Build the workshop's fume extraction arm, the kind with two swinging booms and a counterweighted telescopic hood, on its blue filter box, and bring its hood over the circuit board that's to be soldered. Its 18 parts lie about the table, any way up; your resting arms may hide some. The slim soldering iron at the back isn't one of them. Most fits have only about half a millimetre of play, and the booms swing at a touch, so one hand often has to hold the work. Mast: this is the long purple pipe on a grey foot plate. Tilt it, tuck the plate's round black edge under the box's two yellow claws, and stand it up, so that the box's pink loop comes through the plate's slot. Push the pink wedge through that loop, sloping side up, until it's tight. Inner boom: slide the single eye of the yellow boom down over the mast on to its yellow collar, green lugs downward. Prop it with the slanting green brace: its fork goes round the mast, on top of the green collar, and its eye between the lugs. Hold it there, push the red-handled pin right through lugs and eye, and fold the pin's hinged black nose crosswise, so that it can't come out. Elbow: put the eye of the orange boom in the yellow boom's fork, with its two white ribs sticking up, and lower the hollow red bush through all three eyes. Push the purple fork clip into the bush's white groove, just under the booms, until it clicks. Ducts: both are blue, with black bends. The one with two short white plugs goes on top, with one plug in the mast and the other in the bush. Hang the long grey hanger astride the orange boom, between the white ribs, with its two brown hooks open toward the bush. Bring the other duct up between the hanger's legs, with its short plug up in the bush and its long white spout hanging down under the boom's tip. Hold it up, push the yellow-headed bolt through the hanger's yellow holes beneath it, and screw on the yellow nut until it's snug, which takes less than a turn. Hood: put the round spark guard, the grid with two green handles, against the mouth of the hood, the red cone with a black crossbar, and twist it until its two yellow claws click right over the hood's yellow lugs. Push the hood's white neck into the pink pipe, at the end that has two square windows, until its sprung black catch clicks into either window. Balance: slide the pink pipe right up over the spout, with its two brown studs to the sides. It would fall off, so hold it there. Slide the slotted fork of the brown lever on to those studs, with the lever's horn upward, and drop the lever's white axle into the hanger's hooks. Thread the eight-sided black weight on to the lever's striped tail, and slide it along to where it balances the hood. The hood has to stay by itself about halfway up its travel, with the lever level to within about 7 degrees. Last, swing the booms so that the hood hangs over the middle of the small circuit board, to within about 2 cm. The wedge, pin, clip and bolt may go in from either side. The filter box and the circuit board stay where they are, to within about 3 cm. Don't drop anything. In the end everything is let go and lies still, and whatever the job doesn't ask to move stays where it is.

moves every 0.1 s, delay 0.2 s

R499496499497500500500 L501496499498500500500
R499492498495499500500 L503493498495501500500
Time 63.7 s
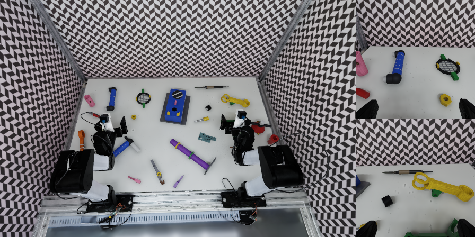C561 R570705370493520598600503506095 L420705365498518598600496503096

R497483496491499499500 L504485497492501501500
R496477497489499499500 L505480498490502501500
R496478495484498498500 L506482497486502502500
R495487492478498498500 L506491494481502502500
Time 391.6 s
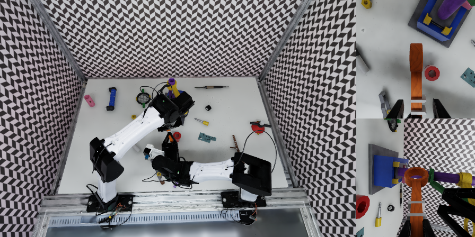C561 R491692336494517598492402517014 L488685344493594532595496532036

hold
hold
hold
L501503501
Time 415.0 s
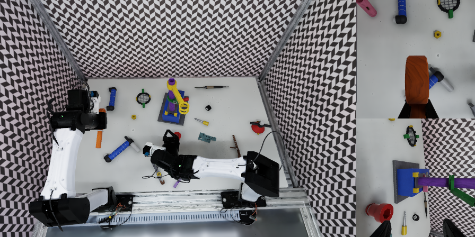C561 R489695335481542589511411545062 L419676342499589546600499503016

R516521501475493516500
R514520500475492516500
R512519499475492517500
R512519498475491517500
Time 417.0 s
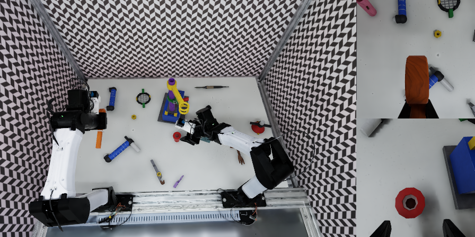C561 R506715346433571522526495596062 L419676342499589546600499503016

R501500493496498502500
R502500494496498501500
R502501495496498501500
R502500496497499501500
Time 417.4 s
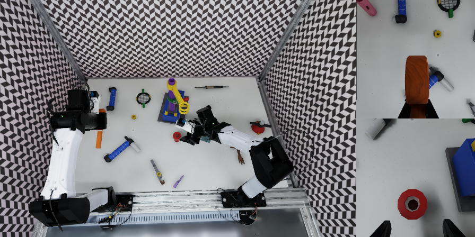C561 R506714346432570519525497597062 L419676342499589546600499503016

R501501497
R500501497
R501501498
hold
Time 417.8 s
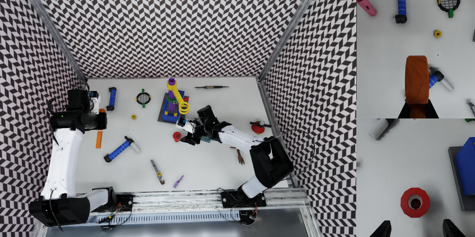C561 R506714345431570516524500597062 L419676342499589546600499503016

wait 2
R494507501
R488513501
R486515502500499500500
R485514504
R486510506
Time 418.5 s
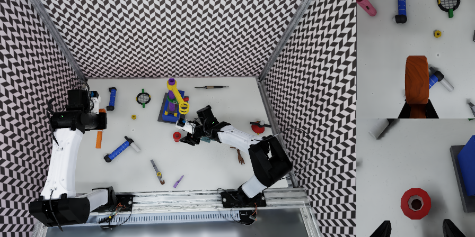C561 R505716344431571515523502597062 L419676342499589546600499503016

R486506507503501501500
R487504508504502501500
R489502508504502501500
R490503509503502500500
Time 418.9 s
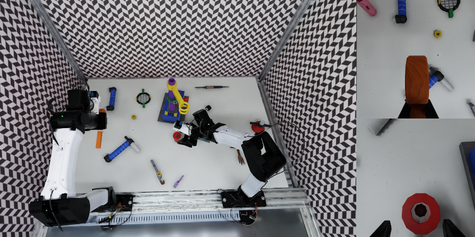C561 R502721344431571513521504598062 L419676342499589546600499503016

R490505508503502500500
R489505508503502500500
R490502508503502500500
R493499508503502500500
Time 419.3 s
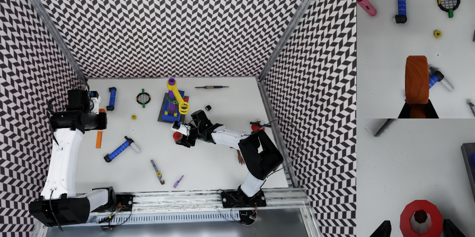C561 R500723344431571513522504598062 L419676342499589546600499503016

R494497508504502500500
R495496508504502500500
R495497507504502500500
R495497507503501500500
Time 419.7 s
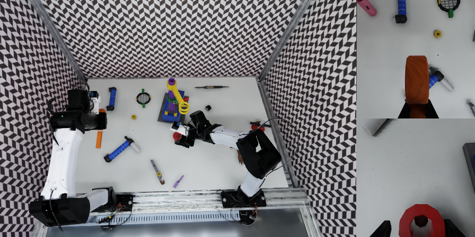C561 R500724344431571513522503598062 L419676342499589546600499503016

R496497506
R497498505
R499500502
hold
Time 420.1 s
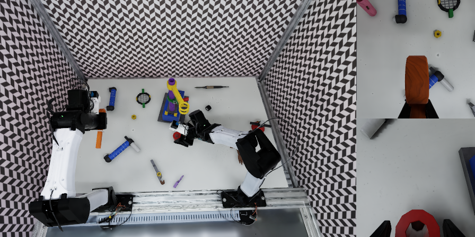C561 R498723346431570515523501597062 L419676342499589546600499503016

hold
hold
hold
R500500499500500500460
R500500499500500500460
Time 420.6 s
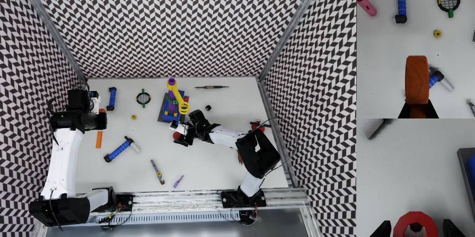C561 R498723346431570516523501597062 L419676342499589546600499503016

R500500499500500500460
R500500499500500500460
R500500499500500500460
R500500500500500500460
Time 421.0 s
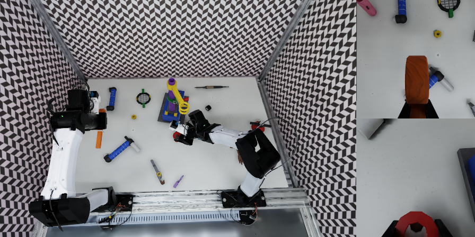C561 R498723346431570516523501597042 L419676342499589546600499503016

R501500500
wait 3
R501494500 L511494491499502496490
R501487500 L522489482499504491490
R501487500 L522488482499504491490
R507483502499502500490 L529481479500505488490
R512479504499504500490 L534478477500506486490
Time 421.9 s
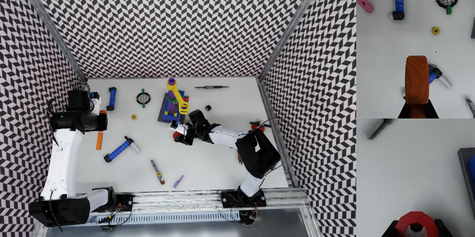C561 R498723346431571516523501597042 L421676340502590544600496502016

R517475506500506500490 L540476474500507484490
R514477507500506501490 L532480478500505486490
R524479508498509500490 L534481478499505485490
R533481507496512499490 L537481478498505484490
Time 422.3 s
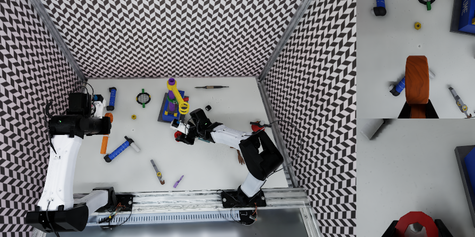C561 R500720346432572516525502597042 L429672334514589544599486496016

R543480508494515499490 L543479476498506482490
R546479504493516499490 L545478476499507480490
R547482499491516499490 L545478477499506479490
R546486494490515499490 L544480478498506479490
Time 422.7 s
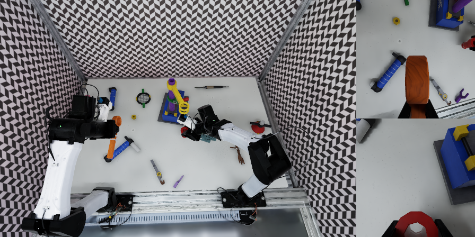C561 R510714351434572523537504593042 L440668328528587541596473490016

R545487490488515500490 L544482481497507479490
R545486486487516501490 L545484484497507479490
R541486484487514502490 L543486487498507480490
R537480481487513504490 L544488490498507480490
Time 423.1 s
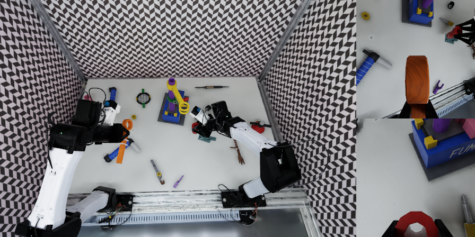C561 R524709353439574529553510584042 L452663322546581537589457483016

R534475480487512506490 L543489492498506479490
R531469480487512508490 L544489494498506479490
R524459484491510510490 L544489497499507479490
R517453484493507511490 L544488499500507479490
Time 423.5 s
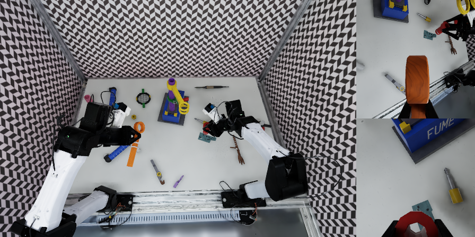C561 R537704351443576531566519573042 L464662319560573531580443479016

R512451484494505512490 L543488501500507478490
R506463485495503510490 L533487501501505482490
R500463486497500510490 L534486502501506482490
R496460488499498510490 L537486503502507481490
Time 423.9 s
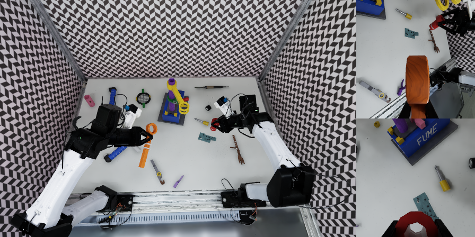C561 R544691351441573534571527565042 L475664318573564525569431477016

R495450492502498510490 L542489503501508480490
R496457493503498508490 L533490503501507483490
R491459492505496507490 L534489506501507483490
R488459493506495505490 L535489508501507482490
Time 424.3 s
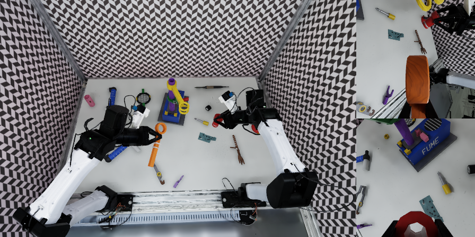C561 R544680351437569535569531565042 L484664319582554522558423474016

R484452496508494505490 L540493508500509481490
R487458496507494504490 L533492506501507484490
R482462496507493503490 L531490506502507484490
R479466496506493501490 L530487506503507484490
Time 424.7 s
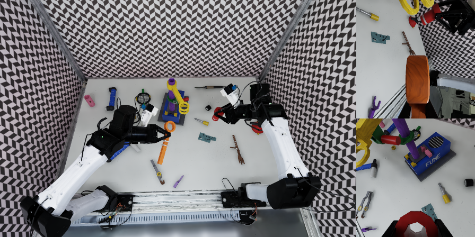C561 R542668352434564539567527569042 L493666322588544517547416473016

R475462499508492500490 L533491508502508483490
R482470500506495500490 L526493505501507486490
R482474502506497498490 L523492504502507487490
R479477503505498496490 L520488503503506487490
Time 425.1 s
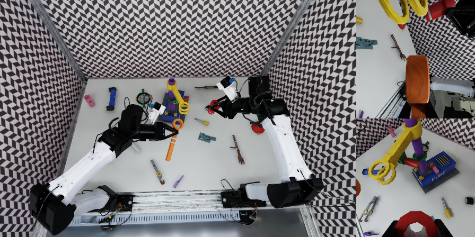C561 R536657352430559540561522576042 L499666325593535514537412472016

R472472505507497495490 L522489503503507487490
R481478504505498496490 L518493501502506490490
R479483503504500495490 L516493500502506491490
R475488502502502494490 L514493499502506491490
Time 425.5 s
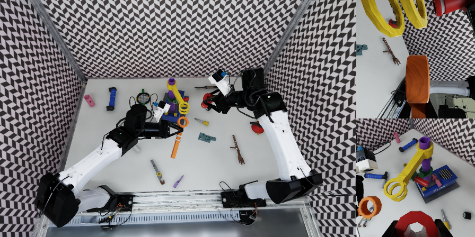C561 R527647354428557541556512582042 L505667328596526511528408471016

R465486502502501492490 L515494500502506492490
R476489503501503494490 L513496498501505493490
R482496503499505493490 L511496498501505494490
R485504500497506492490 L509495497502505494490
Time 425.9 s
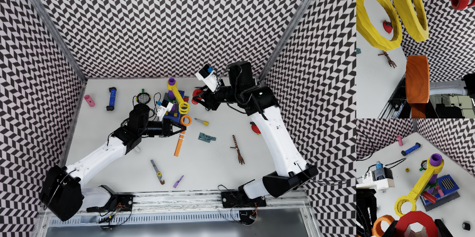C561 R515641354430558541554505584042 L508668330597521509523407470016

R483505499497506492490 L509496498502505495490
R484505498497505492490 L508497497501504495490
R491504500498506493490 L507497497501504496490
R494502501499505494490 L507496496501504496490
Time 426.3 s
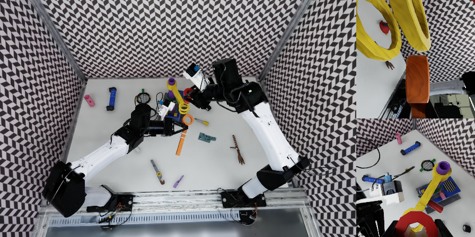C561 R508641354434563542556502583042 L510668331598518508520407470016

R498502500499504496490 L507496496501504496490
R500501500499503497490 L505496498501504497490
R503500500499503498490 L503496500501504497490
R503499500 L501496503501503497490
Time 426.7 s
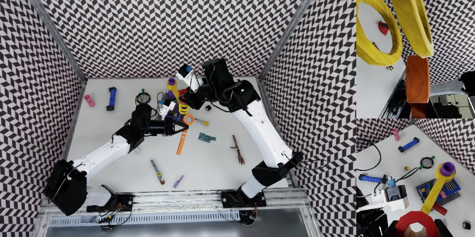C561 R504642354439566543558500582042 L510668332598517508518407470016

R502499499 L501495505502503497490
R502499499 L500493505502502497490
R501498499 L501492503503503497490
R500498499 L503490501503503497490
